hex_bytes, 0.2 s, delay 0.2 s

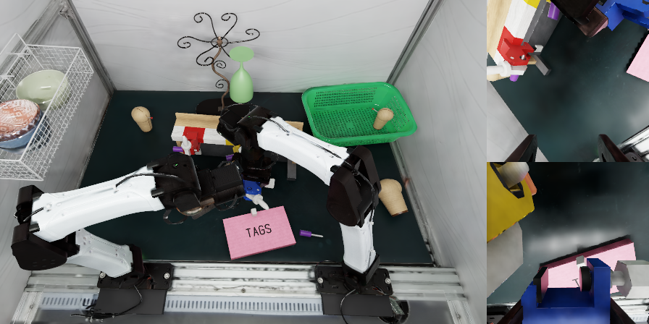R 17 715 395, -5 100 -5, 99 4 -16, 66. L -113 618 322, -9 83 55, 51 51 -69, 57. Camera 861, 0 84 54, 100 0 0

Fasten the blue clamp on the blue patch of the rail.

8048028048028057F8BD8A4396D79A9DB92C9E365B
